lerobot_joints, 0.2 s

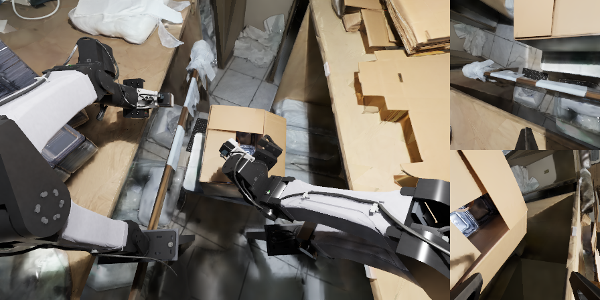R joints 51 77 19 6 54 -26, 258 -120 62, 85 -22 -48, 36 -42 83, 92. L joints 5 97 69 -36 26 99, 399 198 111, 42 -39 -82, -87 7 -48, 0. Camera 22 6 602, 40 -4 -92, -4 -100 2
{"right_j1.pos": 50.7, "right_j2.pos": 77.3, "right_j3.pos": 19.3, "right_j4.pos": 6.4, "right_j5.pos": 53.7, "right_j6.pos": -25.7, "right_grip.pos": 100, "left_j1.pos": 5.0, "left_j2.pos": 96.9, "left_j3.pos": 69.1, "left_j4.pos": -36.0, "left_j5.pos": 25.9, "left_j6.pos": 98.9, "left_grip.pos": 0}

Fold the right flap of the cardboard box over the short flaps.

{"right_j1.pos": 49.9, "right_j2.pos": 77.2, "right_j3.pos": 17.6, "right_j4.pos": 7.4, "right_j5.pos": 55.0, "right_j6.pos": -25.0, "right_grip.pos": 100, "left_j1.pos": 5.0, "left_j2.pos": 96.9, "left_j3.pos": 69.1, "left_j4.pos": -36.0, "left_j5.pos": 25.9, "left_j6.pos": 98.9, "left_grip.pos": 0}
